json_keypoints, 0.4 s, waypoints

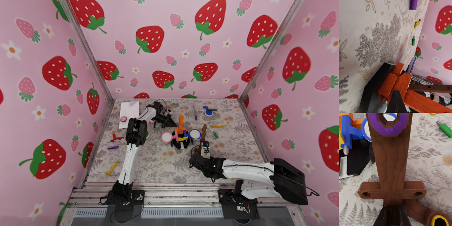R 209 -129 63, 70 -1 -72, -8 -100 -6, 17. L 444 22 53, -22 -89 -41, 5 -43 90, 0. Camera -118 62 886, 63 0 -78, -1 -100 -1
{"right": {"points": [125.1, -128.0, 149.0, 210.1, -110.7, 64.0, 207.3, -147.6, 61.7]}, "left": {"points": [470.1, 128.8, 102.5, 444.8, 18.2, 62.3, 443.7, 26.8, 44.3]}}

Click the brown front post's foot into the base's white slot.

{"right": {"points": [105.7, -70.5, 109.6, 215.4, -54.0, 62.8, 216.1, -73.9, 61.6]}, "left": {"points": [455.9, 122.4, 92.7, 428.5, 9.8, 59.8, 426.5, 17.5, 41.4]}}
